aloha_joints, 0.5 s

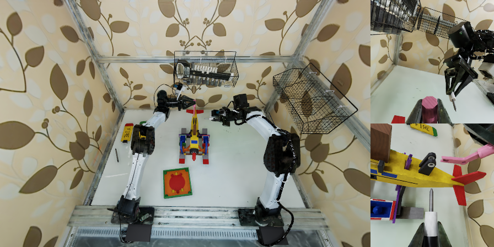R joints 10 112 94 -33 -42 -75, 468 -108 200, 34 74 -58, 88 -4 47, 13. L joints -12 150 127 43 78 -36, 549 7 260, -3 -100 6, -96 5 29, 15. Camera -124 31 871, 64 3 -77, 2 -100 -2
[-0.218, 2.617, 2.216, 0.745, 1.359, -0.630, 0.16, 0.170, 1.960, 1.645, -0.575, -0.735, -1.308, 0.14]

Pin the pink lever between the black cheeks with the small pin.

[-0.223, 2.610, 2.214, 0.819, 1.334, -0.646, 0.00, 0.177, 1.972, 1.669, -0.565, -0.745, -1.316, 0.00]
